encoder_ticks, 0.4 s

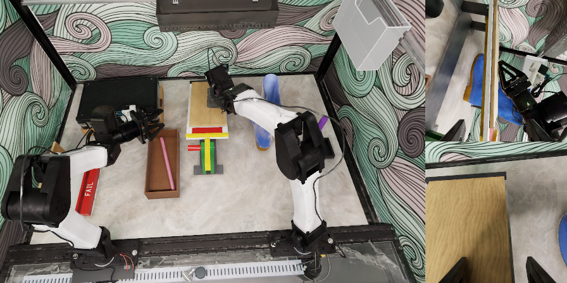R joints 29 119 97 -28 18 27, 500 -82 142, 68 2 -73, -5 -100 -7, 57. L joints -8 94 41 33 47 -84, 396 132 170, 56 -80 -22, 26 -8 96, 58. Camera -124 -23 853, 52 -2 -85, -5 -100 -1
2376,3403,3147,1725,2254,2354,57,1959,3120,2517,2426,2581,1088,58

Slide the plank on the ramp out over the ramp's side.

2384,3391,3115,1755,2263,2357,57,1959,3120,2517,2426,2581,1088,58
